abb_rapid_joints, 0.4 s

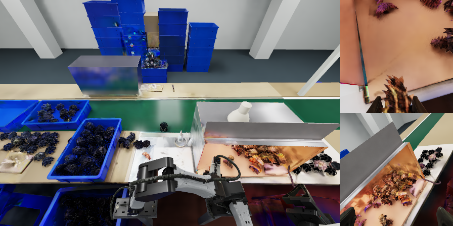R joints -2 8 85 -91 41 36, -55 -340 369, 71 -68 -17, -67 -59 -45, 93. L joints -88 107 70 -34 -44 -66, 130 -158 97, 71 -21 -68, -26 -96 2, 37. Camera -129 73 805, 71 -2 -71, -2 -100 1
T_ROB_R: MoveAbsJ [-1.5,7.9,85.0,-90.6,41.4,35.8], vmax, fine, tool0;
T_ROB_R: g_MoveTo 93.2;
T_ROB_L: MoveAbsJ [-88.3,107.0,69.7,-33.8,-44.4,-65.7], vmax, fine, tool0;
T_ROB_L: g_MoveTo 36.7;

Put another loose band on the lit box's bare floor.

T_ROB_L: MoveAbsJ [-78.9,116.3,81.5,-33.9,-36.7,-55.5], vmax, fine, tool0;
T_ROB_L: g_MoveTo 15.2;
